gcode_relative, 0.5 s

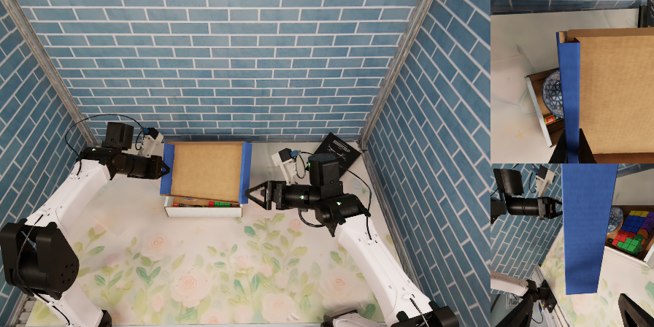R 291 -101 282, 35 85 -39, 48 -52 -71, 80. L 435 176 200, 46 -48 -75, -34 -87 35, 9. Camera -119 -62 895, 64 -1 -77, -1 -100 0

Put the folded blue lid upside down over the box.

T1 G91 G1 X-0.6 Y1.2 Z0.6 A0.0 B0.0 C0.0 S81.2
T2 G91 G1 X0.1 Y0.2 Z-0.2 A-0.1 B0.0 C0.2 S0.0
